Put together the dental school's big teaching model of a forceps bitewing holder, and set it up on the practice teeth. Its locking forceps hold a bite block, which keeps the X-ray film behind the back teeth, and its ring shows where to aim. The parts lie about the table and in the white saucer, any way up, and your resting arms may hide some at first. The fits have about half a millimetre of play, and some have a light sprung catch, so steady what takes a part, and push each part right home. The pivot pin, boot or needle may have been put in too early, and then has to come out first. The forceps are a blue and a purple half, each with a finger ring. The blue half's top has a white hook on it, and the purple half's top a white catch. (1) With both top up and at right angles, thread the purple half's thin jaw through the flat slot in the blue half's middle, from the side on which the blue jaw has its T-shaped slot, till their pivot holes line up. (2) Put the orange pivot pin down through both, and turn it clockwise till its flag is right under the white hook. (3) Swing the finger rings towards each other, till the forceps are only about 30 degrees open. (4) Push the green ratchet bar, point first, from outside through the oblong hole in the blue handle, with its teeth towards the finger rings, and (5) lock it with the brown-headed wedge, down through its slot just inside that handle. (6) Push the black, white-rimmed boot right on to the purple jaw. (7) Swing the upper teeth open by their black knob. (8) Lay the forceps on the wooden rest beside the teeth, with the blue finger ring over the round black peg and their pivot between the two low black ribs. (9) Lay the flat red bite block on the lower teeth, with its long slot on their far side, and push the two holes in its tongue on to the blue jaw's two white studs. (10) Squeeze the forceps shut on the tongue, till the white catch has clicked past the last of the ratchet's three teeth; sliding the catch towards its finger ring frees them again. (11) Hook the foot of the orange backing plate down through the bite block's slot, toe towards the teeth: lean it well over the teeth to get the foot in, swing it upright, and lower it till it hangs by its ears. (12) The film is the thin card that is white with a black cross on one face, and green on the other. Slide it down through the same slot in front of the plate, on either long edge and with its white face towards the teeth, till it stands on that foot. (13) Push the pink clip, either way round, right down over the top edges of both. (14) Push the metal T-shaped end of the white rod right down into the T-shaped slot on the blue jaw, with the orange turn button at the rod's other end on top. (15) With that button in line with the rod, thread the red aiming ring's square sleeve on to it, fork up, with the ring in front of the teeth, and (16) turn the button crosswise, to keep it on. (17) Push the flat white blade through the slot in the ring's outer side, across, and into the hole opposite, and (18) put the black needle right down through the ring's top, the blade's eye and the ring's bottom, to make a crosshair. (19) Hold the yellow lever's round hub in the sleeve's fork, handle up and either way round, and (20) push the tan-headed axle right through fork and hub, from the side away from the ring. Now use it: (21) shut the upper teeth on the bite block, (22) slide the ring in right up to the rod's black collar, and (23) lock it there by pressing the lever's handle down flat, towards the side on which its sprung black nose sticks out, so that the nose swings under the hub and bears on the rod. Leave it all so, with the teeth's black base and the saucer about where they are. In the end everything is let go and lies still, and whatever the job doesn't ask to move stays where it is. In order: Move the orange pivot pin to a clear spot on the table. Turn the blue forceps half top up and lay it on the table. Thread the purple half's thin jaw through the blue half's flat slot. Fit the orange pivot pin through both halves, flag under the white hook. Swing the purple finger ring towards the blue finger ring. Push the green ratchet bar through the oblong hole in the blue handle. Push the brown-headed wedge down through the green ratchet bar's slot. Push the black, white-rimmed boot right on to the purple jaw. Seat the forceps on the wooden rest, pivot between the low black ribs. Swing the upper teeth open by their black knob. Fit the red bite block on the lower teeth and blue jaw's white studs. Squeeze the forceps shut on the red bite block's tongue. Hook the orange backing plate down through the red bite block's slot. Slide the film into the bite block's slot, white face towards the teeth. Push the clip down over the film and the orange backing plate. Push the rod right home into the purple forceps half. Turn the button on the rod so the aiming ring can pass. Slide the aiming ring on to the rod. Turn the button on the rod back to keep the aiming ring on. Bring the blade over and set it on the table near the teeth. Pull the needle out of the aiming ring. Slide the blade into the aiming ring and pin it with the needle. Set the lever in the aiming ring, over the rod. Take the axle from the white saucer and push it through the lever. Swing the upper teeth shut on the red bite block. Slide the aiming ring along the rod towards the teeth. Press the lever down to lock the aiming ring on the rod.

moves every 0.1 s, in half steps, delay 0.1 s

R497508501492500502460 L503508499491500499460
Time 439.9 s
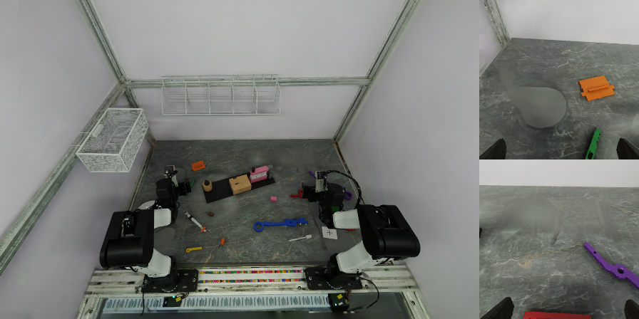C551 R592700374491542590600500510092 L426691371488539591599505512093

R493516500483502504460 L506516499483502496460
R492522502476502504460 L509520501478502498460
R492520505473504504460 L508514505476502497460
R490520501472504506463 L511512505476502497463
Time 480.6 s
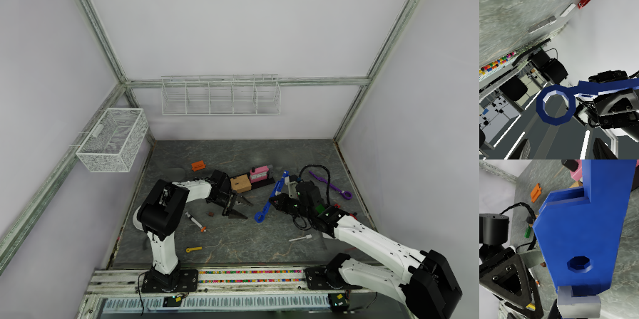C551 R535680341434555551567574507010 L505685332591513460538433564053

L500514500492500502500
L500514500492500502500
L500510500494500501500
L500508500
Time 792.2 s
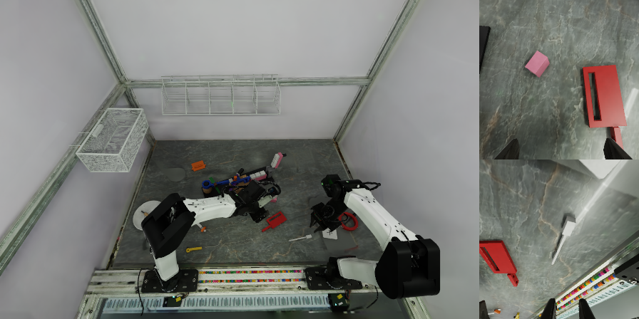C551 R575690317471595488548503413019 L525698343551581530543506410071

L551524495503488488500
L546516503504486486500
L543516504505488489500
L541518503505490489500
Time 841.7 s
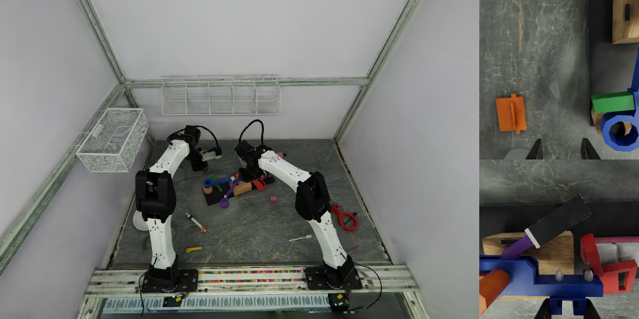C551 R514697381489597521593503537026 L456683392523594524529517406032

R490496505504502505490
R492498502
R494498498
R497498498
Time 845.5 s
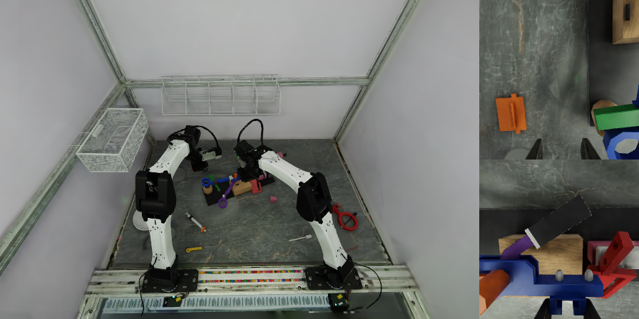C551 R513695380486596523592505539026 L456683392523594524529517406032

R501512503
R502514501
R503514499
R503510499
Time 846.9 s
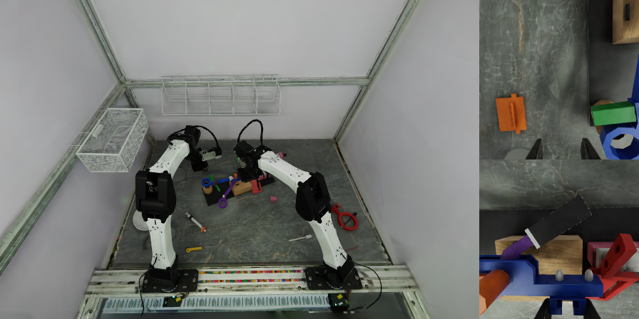C551 R513697380487597522592504538026 L456683392523594524529517406032

R499504502
R497498505
R497498505
R498498503
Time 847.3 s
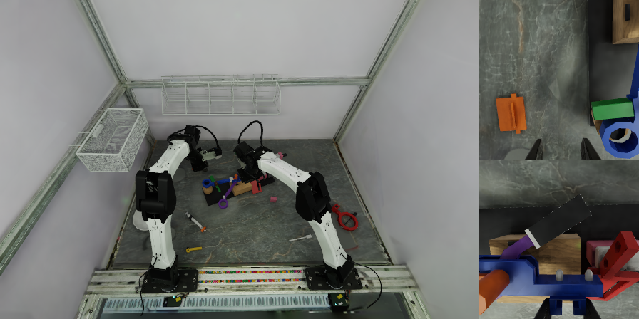C551 R513697380487597522593504538026 L456683392523594524529517406032

R498498503
hold
hold
hold
hold
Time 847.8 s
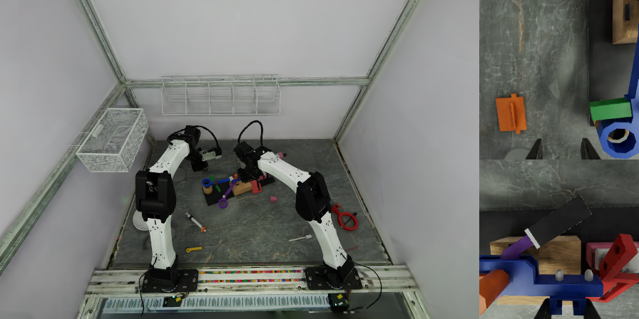C551 R513697380487597523593504537026 L456683392523594524529517406032

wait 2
R498500499
R497502501499498502490
R497504501
R497506501
R497510501
R500512500
R500514500
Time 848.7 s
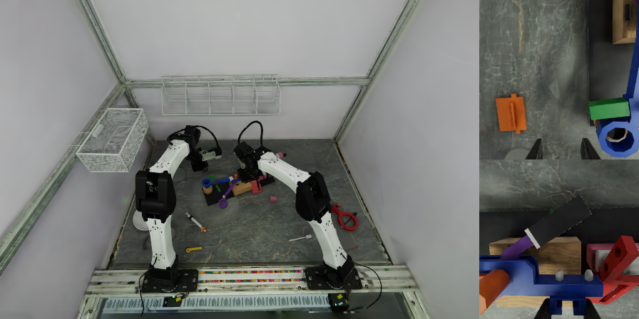C551 R513698380487596523593504537026 L456683392523594524529517406032

R499512502
R499512502
R500512500
R500510500
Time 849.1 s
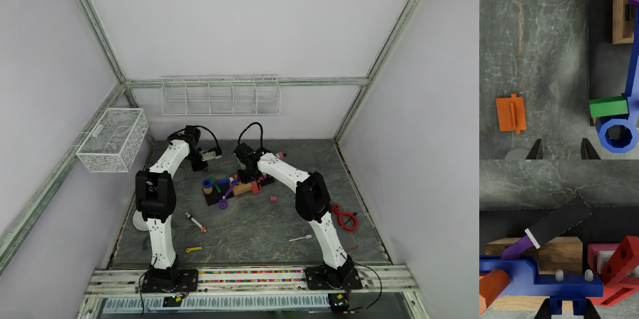C551 R513700380486596523592504538026 L456683392523594524529517406032

R502508497
R502506497
R502506497
R504504498
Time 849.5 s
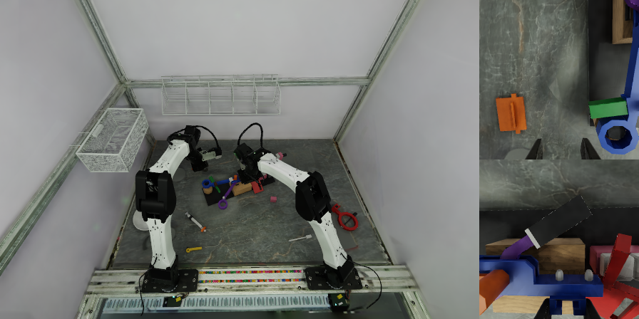C551 R513700380486596522592505538026 L456683392523594524529517406032

R504504498
R504504498
R504504498
R504504498
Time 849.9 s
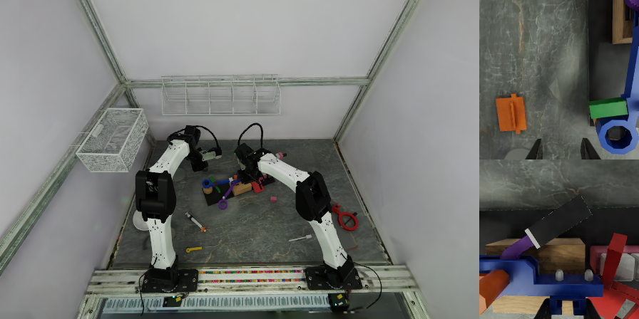C551 R513700380485596522592505538026 L456683392523594524529517406032

R504504498
R504504498
R504504498
R504502498
R504504498
R501504498
R501504498
R501506498
R502510501
R503514499
R504518498497502498490
R502518497
R502518497
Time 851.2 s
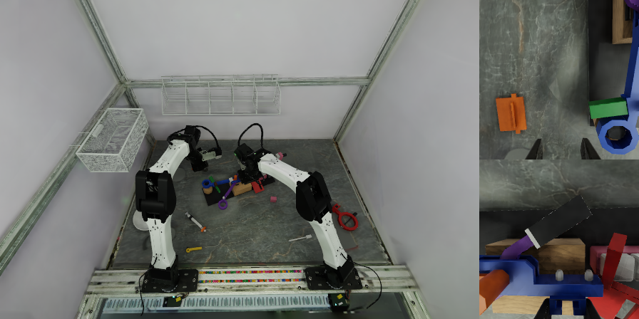C551 R513700380485596523592505538026 L456683392523594524529517406032

R502518497
R502518497
R502518497
R502518497
R502516497
R502516497
R502516497
R502516497
R502516497
R502516497
R502516497
R506510494
R507502493494502494490
R507494493494502494490
R507484493494502494490
R504476498497502498490
R501466503500500500490
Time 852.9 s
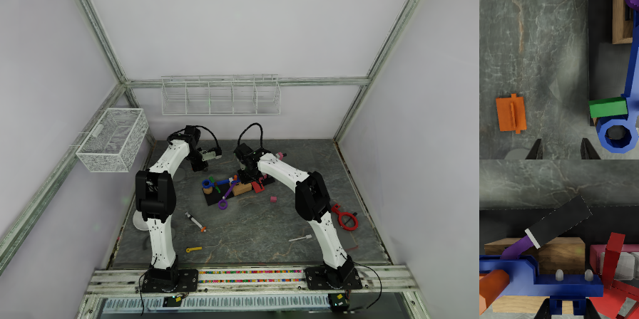C551 R513700380486597522593504538026 L456683392523594524529517406032

R499466502
R499466502
R499466502
R498466503
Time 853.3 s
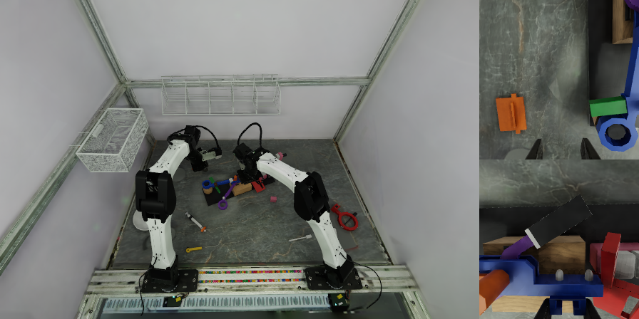C551 R513700380488597520593504538026 L456683392523594524529517406032

R498466503
R498466503
R498468503
R497472505504498505490
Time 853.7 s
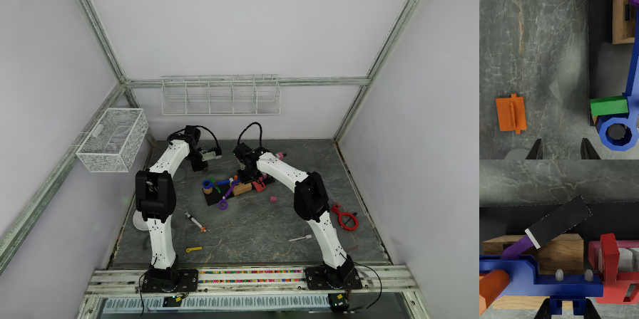C551 R513699380488597520593503537026 L456683392523594524529517406032

R497476505504498505490
R495478504504498505490
R497482505
R498482503
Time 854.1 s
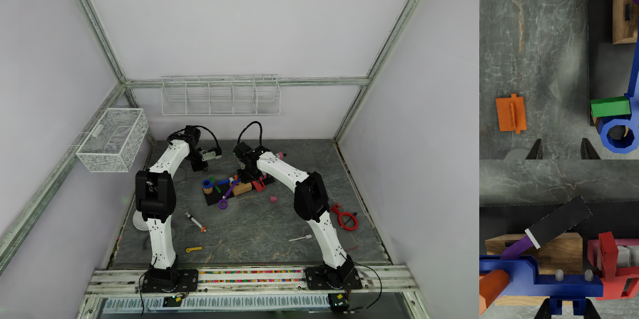C551 R513698380489597520593503537026 L456683392523594524529517406032

R498484503
R498484503
R498484503
R498486503
R496492502
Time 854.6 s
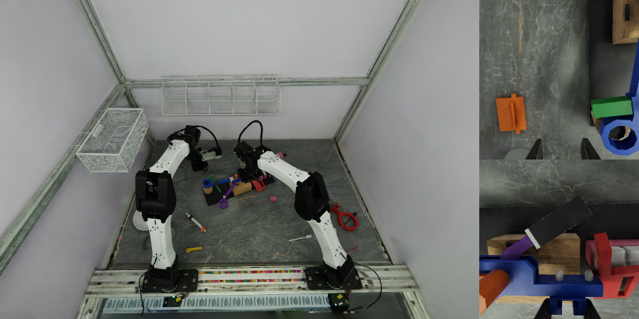C551 R514697380488597521593504538026 L456683392523594524529517406032

R494498501
R496504500
R496504500
R496504500
R496504500
R497504501
R497504501
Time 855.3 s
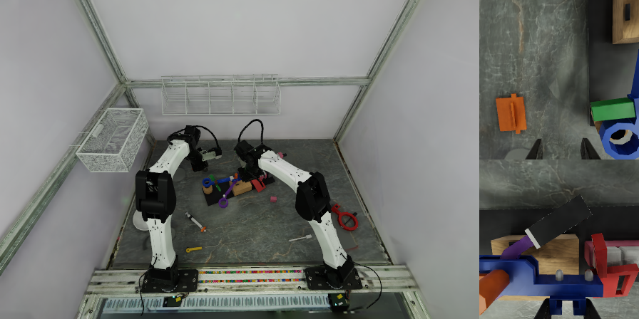C551 R513696380487597522593504538026 L456683392523594524529517406032

R500504500
R500504500
R501504498
R498504496
R496502495
R498502496
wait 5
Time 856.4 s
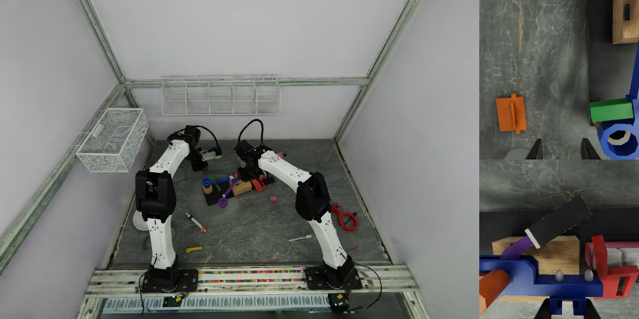C551 R513696381487597522593504537026 L456683392523594524529517406032

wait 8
R499504502501500503490
R499504502
R499508502
R500510500
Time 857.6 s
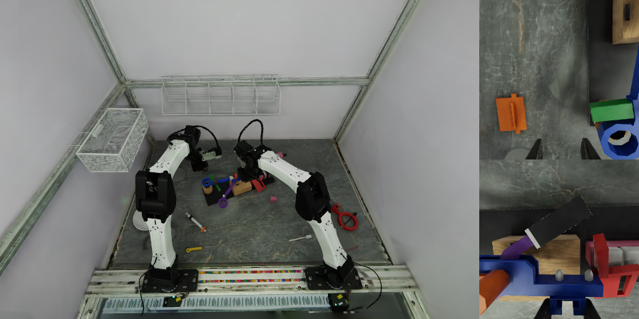C551 R513696380487597522593504537026 L456683392523594524529517406032

R500508500
hold
hold
hold
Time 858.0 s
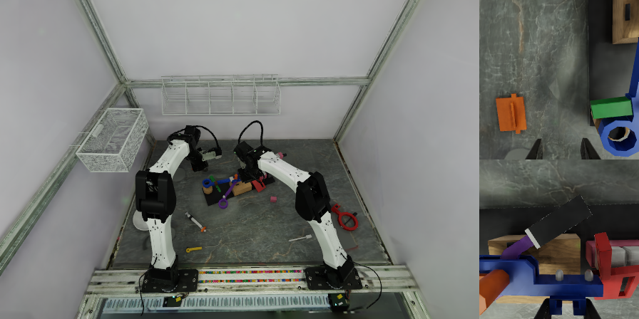C551 R513697380487597521593504537026 L456683392523594524529517406032

hold
hold
R499494502
R499492502
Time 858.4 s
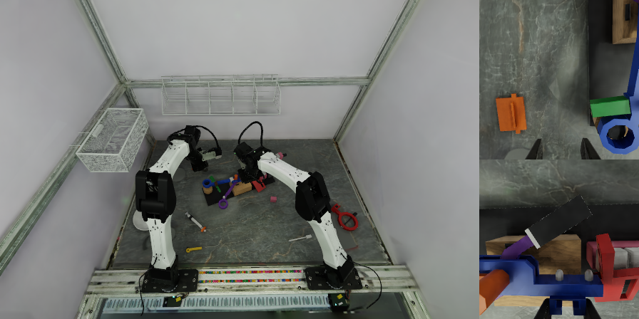C551 R513698380487597521593504537026 L456683392523594524529517406032

R499490502
R500492500
R500494500
hold
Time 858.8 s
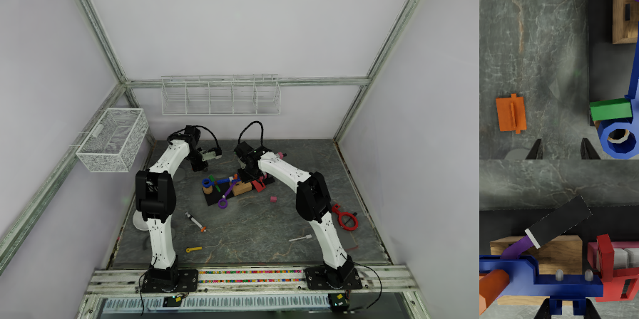C551 R513697380486596522593505537026 L456683392523594524529517406032

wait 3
R498504499
R497506501
R497508501
R500508500
R502512501499498497490
R503514499
R506516499499498494490
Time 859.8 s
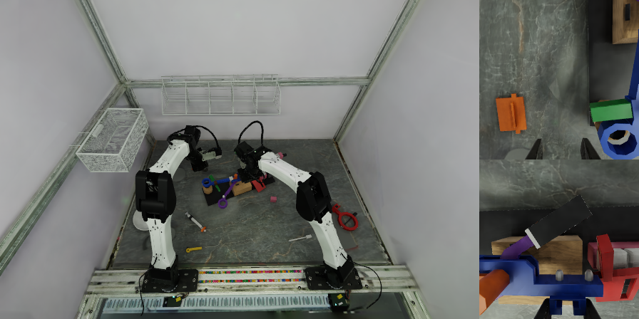C551 R513697380486596522593505537026 L456683392523594524529517406032

R506520499
R506520499499500494490
R508522498497500493490
R508522498497500493490
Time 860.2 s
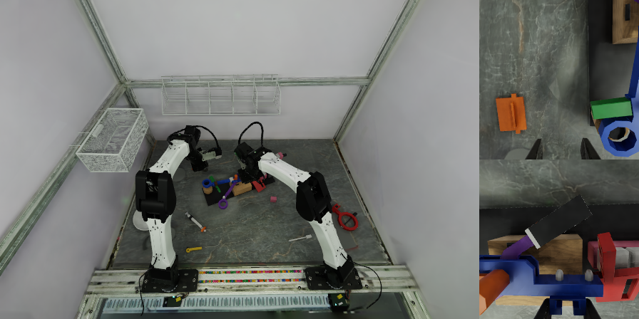C551 R513699380487597521593505537026 L456683392523594524529517406032

R510524499498498492490
R511528498498498492490
R512530496497498491490
R512526496497498491490
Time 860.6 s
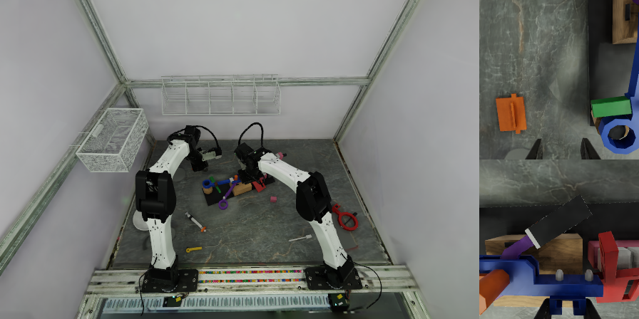C551 R513700380486597522593505537026 L456683392523594524529517406032

R510524495497498491490
R510524495497498491490
R510524495495498492490
R510522495495498492490
R510524495497498491490
R510522495495498492490
R510522495495498492490
R510522495495500492490
R510522495495500492490
R510520495495500492490
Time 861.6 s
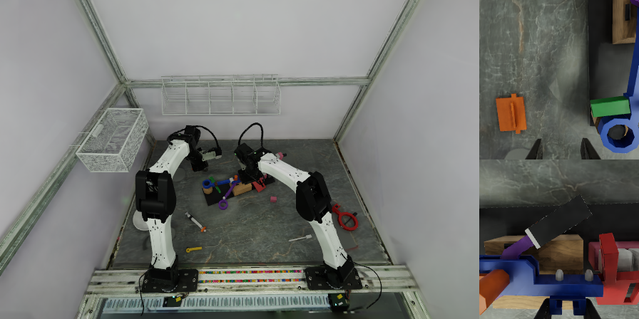C551 R513700380486597522593505538026 L456683392523594524529517406032

R510520495495500492490
R510516495497500493490
R507514493496500495490
R505514492495500497490
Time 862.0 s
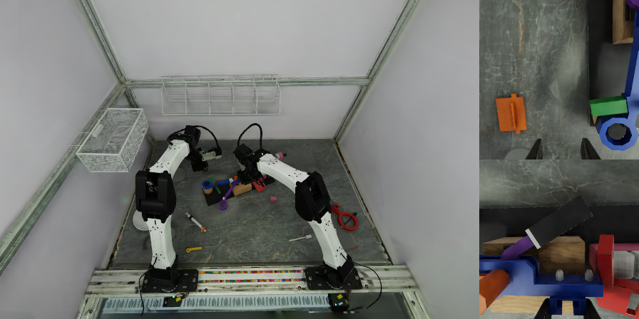C551 R513700380487597523592503538026 L456683392523594524529517406032

R505512492495500497490
R505512492495500497490
R505512492495500497490
R507512493495500497490
R507512493495500497490
R505512492495500497490
R507512493495500497490
R507510493
R505510492
R505510492
R505510492
R509516494495500497490
R512522493495500497490
R514526493493500496490
R514528493494502494490
R514526493494500494490
R514526493493500496490
